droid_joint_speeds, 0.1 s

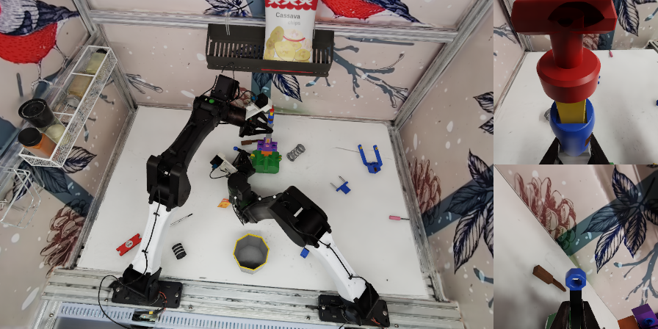R joints 51 146 84 60 50 -56, 478 62 83, 100 -1 -3, 2 -55 83, 8. L joints -19 142 143 -52 62 48, 488 -23 231, -1 -92 -39, -100 1 -1, 18. Camera -92 14 935, 53 3 -85, 8 -100 1

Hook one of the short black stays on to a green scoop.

[-0.03, -0.12, -0.13, 0.02, -0.03, 0.66, 1.00, 0.00, 0.00, 0.00, 0.00, 0.00, 0.00, 0.95]
